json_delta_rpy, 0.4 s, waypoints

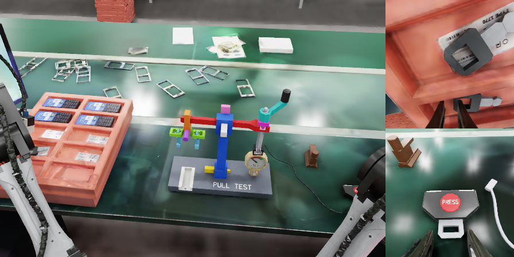R 318 -432 13, 86 6 -51, 5 -100 -2, 43. L 313 507 81, 0 0 -100, -29 -96 0, 18. Camera -262 -45 730, 76 8 -64, 10 -99 0

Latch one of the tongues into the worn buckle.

{"right": {"position": {"x": 12.8, "y": -0.2, "z": -2.4}, "rotation": {"roll": -0.9, "pitch": -0.7, "yaw": 0.5}, "grip": 0.45}, "left": {"position": {"x": 0.0, "y": -5.8, "z": 2.4}, "rotation": {"roll": -0.3, "pitch": -0.9, "yaw": 0.5}, "grip": 0.19}}
